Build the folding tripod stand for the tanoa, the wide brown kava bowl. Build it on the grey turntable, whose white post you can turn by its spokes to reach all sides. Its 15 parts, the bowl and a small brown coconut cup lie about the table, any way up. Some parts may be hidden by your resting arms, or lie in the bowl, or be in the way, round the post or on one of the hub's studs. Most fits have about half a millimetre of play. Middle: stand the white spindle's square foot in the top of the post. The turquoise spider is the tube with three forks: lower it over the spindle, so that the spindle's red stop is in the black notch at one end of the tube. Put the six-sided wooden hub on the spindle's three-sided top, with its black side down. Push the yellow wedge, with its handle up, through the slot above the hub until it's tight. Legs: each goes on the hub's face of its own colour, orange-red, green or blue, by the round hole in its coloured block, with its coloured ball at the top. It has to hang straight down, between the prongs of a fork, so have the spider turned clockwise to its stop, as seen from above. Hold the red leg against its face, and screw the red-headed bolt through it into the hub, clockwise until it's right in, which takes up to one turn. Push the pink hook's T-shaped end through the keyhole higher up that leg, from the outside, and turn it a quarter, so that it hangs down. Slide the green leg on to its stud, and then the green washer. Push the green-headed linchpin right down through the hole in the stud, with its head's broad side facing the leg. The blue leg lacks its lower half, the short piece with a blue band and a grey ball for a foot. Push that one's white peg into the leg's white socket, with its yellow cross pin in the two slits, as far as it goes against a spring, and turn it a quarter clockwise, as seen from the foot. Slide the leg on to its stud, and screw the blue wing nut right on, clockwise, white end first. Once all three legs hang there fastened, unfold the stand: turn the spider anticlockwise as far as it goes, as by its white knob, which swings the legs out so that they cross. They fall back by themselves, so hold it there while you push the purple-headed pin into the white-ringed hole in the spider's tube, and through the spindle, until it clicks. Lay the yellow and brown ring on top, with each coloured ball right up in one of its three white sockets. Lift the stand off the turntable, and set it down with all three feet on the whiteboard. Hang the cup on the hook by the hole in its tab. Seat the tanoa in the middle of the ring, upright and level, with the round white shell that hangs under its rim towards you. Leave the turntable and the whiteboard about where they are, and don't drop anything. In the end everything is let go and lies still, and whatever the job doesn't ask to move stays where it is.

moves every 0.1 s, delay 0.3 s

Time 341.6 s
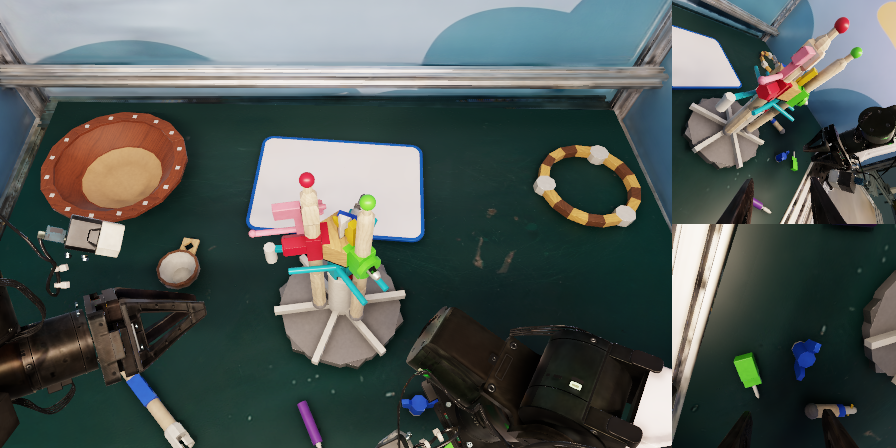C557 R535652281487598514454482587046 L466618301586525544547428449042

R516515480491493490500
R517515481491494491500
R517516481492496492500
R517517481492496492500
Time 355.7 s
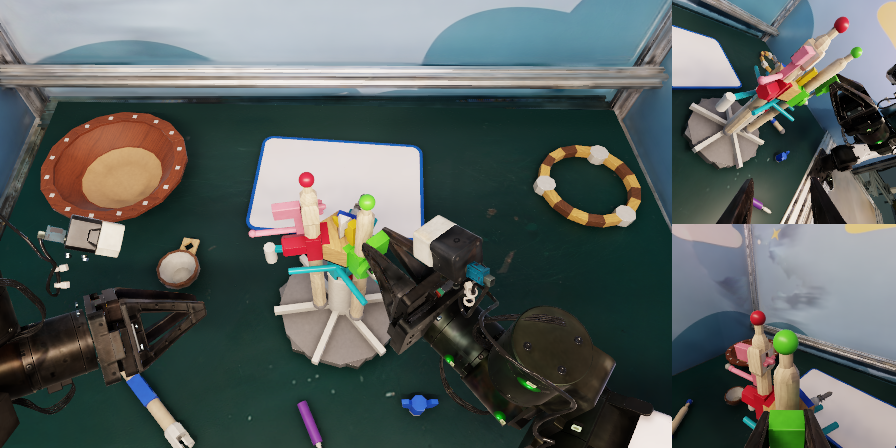C557 R512608315438498578578499562021 L466618301586525544547428449042

R501503501
R500503501
R500503501
R500503501
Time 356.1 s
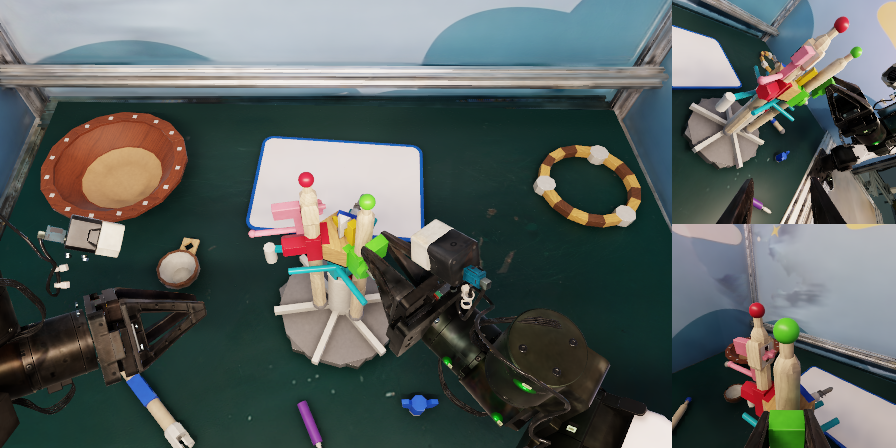C557 R512609315438498578578499562021 L466618301586525544547428449042

R500503501
R500503501
R501503501
R500503500
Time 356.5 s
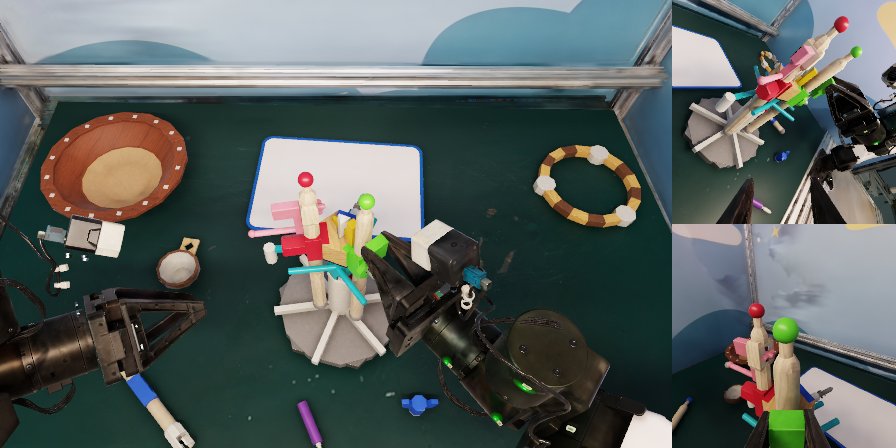C557 R512609315438498578578499562021 L466618301586525544547428449042

R500503500
R500503500
R501503501
R500503500
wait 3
R500498500
R500498500
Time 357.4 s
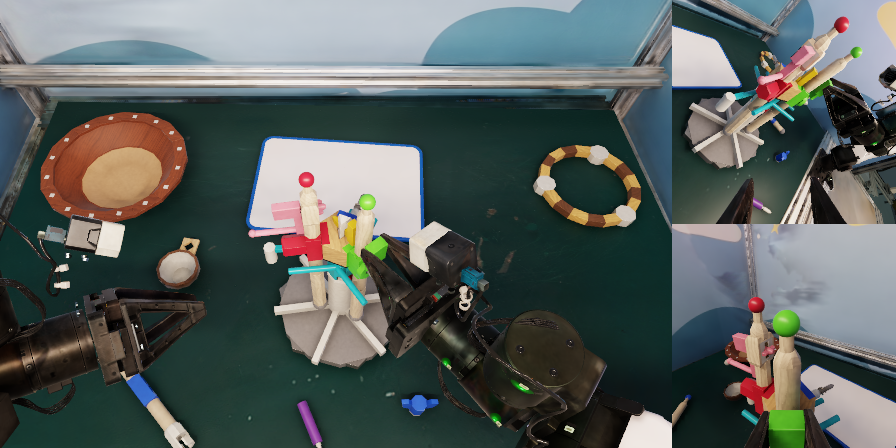C557 R512611315438499578578499562021 L466618301586525544547428449042

R500497500
R500499500
R500501500501500501490
R500503500
R500506500
R501503500
R501502500
R501502500
R501503500501500501490
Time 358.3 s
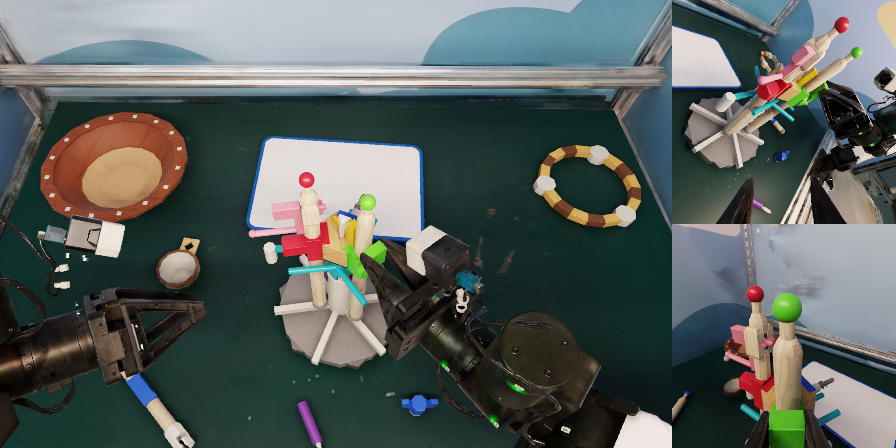C557 R512613315438501578578498562021 L466618301586525544547428449042

hold
hold
hold
hold
